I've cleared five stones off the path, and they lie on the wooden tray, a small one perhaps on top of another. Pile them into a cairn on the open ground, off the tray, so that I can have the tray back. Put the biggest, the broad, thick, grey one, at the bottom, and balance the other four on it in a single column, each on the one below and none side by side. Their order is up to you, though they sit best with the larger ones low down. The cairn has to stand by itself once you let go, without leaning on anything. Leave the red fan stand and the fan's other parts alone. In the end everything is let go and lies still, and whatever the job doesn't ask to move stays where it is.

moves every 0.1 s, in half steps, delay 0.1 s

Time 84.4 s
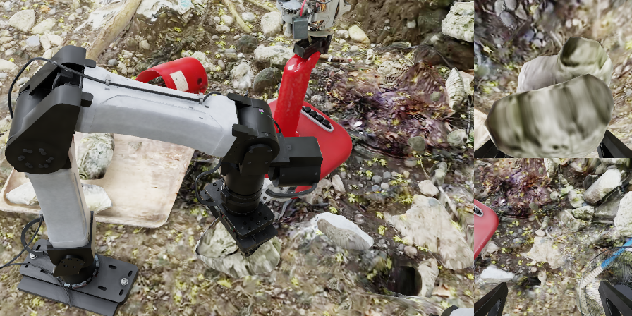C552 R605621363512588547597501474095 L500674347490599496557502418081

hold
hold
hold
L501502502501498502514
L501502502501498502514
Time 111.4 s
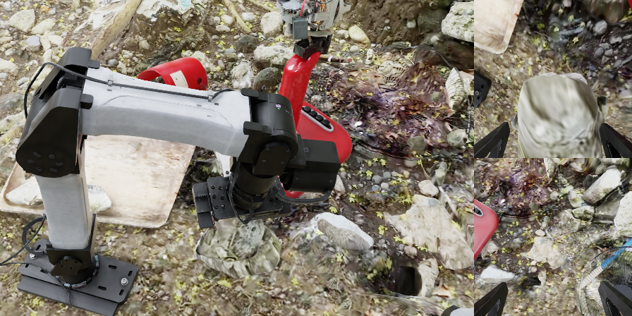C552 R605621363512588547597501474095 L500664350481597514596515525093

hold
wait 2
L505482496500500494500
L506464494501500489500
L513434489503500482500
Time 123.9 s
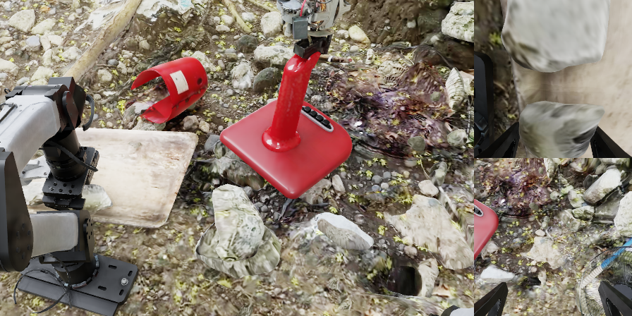C552 R605621363512588547597501474095 L429682371494600501507500600071

L559436506503520497500
L577432496501522496500
L592428484498526494500
L600426477496528493500
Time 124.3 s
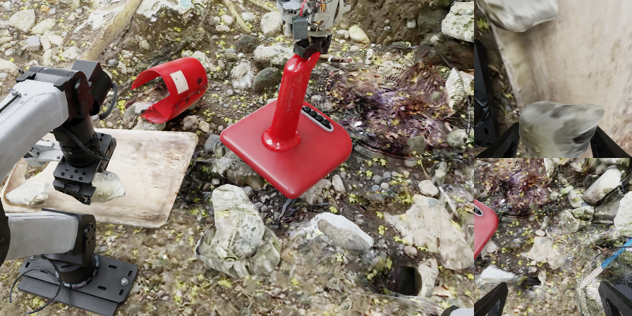C552 R605621363512588547597501474095 L440673373495600505526496596071

L594432471492526494500
L582438467490522495500
L563450469490516495500
L560450465492518494500
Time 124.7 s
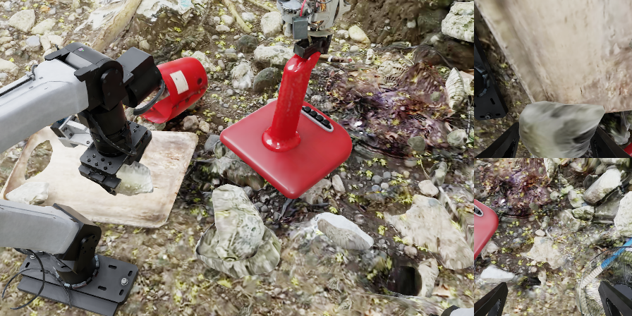C552 R605621363512588547597501474095 L455664371498600505545497589071

L564450464492520494500
L560454465492520494500
L561452463492520494500
L562452458491524497500
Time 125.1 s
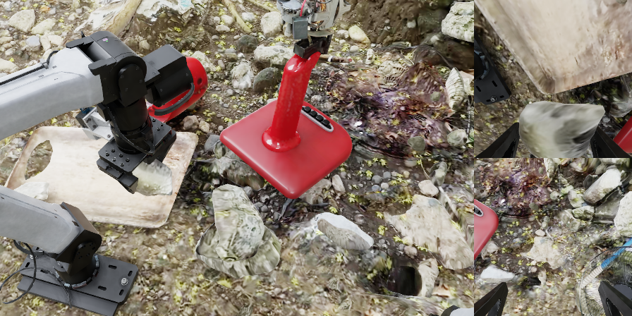C552 R605621363512588547597501474095 L464659367500600504558497582071

L556456460491522497500
L558456460491522497500
L557456456491524497500
L555456456491522497500
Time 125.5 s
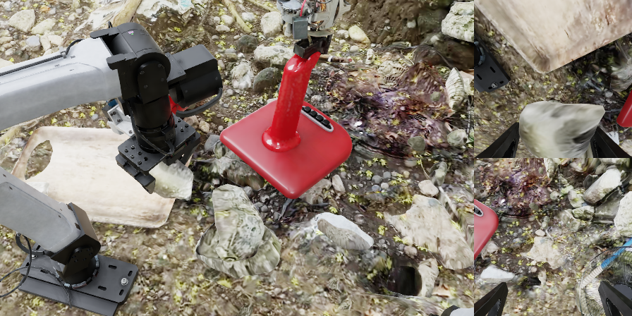C552 R605621363512588547597501474095 L475653362501600502570498571071

L560458451491524497500
L559460449491524499500
L558462447491524499500
L558466447489522499500
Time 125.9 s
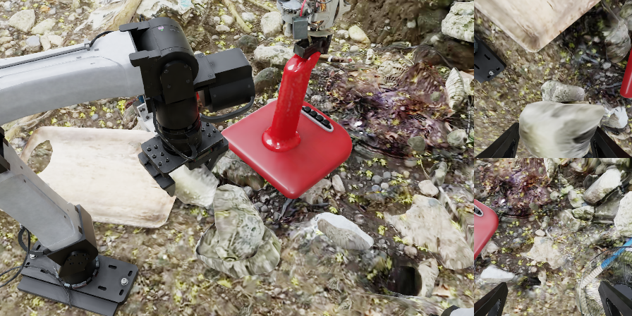C552 R605621363512588547597501474095 L486648356503600501581497559071

L551472451489520499500
L546476455490516501500
L537480460492514501500
L523484469492508501500
